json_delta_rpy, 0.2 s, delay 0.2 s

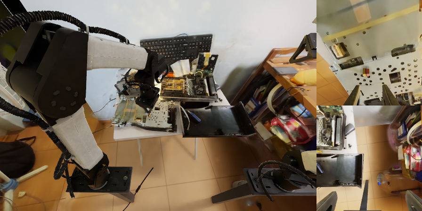R 268 -351 319, 46 0 -89, 1 -100 0, 94. L 264 149 83, 2 -2 -100, 93 -36 2, 30. Camera -99 106 525, 65 1 -76, 1 -100 0

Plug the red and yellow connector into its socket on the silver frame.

{"left": {"position": {"x": -0.3, "y": -0.3, "z": 0.2}, "grip": 0.31}}
